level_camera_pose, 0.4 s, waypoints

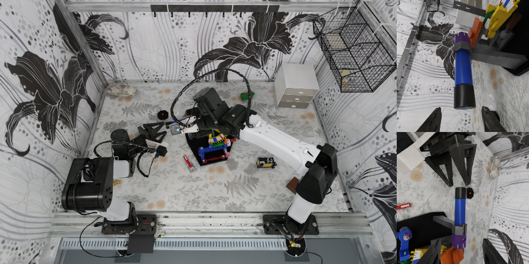R -40 653 436, -58 70 42, -22 -63 75, 50. L -153 749 467, 73 13 67, 7 96 -26, 45. Camera 903, -1 86 52, 100 1 0
R490663359442570542478437575050 L462687367573513567507596474045

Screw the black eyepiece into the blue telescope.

L457686366573520565507593464047
